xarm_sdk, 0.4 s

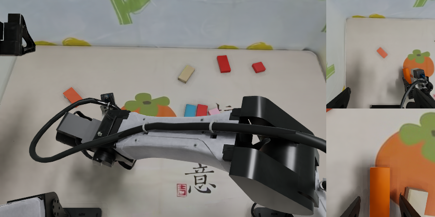R 204 158 31, 41 11 -91, 23 -97 -2, 55. L 275 319 310, 43 -3 -90, -2 -100 2, 92. Camera -3 45 619, 45 -1 -89, 0 -100 2
right.set_servo_cartesian([204.3, 158.0, 31.4, -178.9, -25.1, 12.6])
right.set_gripper_position(511)
left.set_servo_cartesian([275.2, 318.7, 310.1, 178.5, -25.5, -0.5])
left.set_gripper_position(850)

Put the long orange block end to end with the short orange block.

right.set_servo_cartesian([204.9, 159.0, 16.3, -179.9, -24.6, 13.0])
right.set_gripper_position(501)
left.set_servo_cartesian([275.3, 318.6, 310.3, 178.5, -25.6, -0.5])
